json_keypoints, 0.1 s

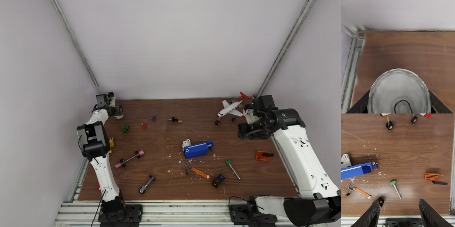R 275 -279 251, 35 1 -94, 1 -100 0, 61. L 590 442 79, 70 1 -72, 1 -100 0, 74. Camera -110 37 879, 64 3 -77, 1 -100 -4
{"right": {"points": [232.5, -280.1, 363.4, 274.4, -238.7, 251.3, 275.1, -319.7, 250.9]}, "left": {"points": [506.0, 441.1, 165.0, 590.3, 394.9, 79.0, 589.3, 489.2, 79.1]}}

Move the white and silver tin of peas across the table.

{"right": {"points": [232.6, -280.1, 363.5, 274.4, -239.3, 251.3, 275.1, -319.1, 250.9]}, "left": {"points": [505.4, 440.9, 158.6, 589.3, 399.6, 72.5, 588.8, 483.7, 72.7]}}
